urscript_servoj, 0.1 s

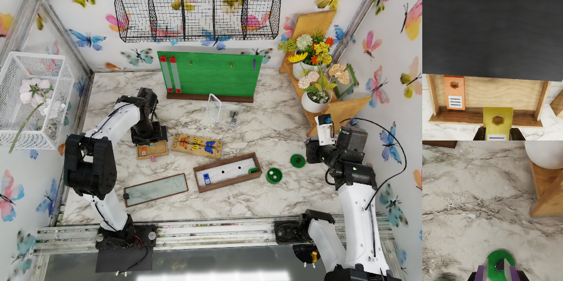R joints -16 48 43 -41 -12 -12, 259 -325 175, 70 6 -71, 8 -100 0, 31. L joints -13 108 79 -62 1 -24, 331 236 65, -1 0 -100, 21 -98 0, 19. Camera -91 16 901, 45 -1 -89, -3 -100 0
servoj([-0.2750, 0.8386, 0.7428, -0.7085, -0.2122, -0.2140]) # right
rq_move(172) # right
servoj([-0.2183, 1.8810, 1.3786, -1.0808, 0.0169, -0.4252]) # left
rq_move(203) # left

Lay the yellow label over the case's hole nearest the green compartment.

rq_move(177) # right
servoj([-0.3355, 1.8498, 1.4701, -1.2167, 0.0213, -0.5485]) # left
rq_move(213) # left
